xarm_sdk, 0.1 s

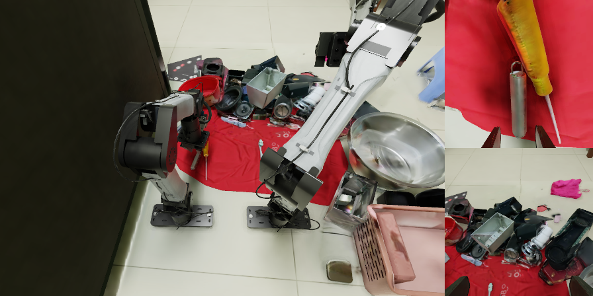R 262 -253 434, 88 0 -48, 0 -100 -1, 92. L 232 129 56, 2 0 -100, -24 -97 -1, 33. Camera -251 0 730, 59 4 -81, 3 -100 -2
right.set_servo_cartesian([261.9, -252.8, 434.0, -179.1, -61.3, -0.9])
right.set_gripper_position(850)
left.set_servo_cartesian([231.8, 129.2, 55.8, -179.5, -1.3, -14.0])
left.set_gripper_position(305)

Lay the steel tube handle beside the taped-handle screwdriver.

right.set_servo_cartesian([261.8, -252.6, 434.0, -179.1, -61.3, -0.9])
left.set_servo_cartesian([227.1, 129.8, 24.5, -179.6, -0.2, -13.8])
left.set_gripper_position(303)
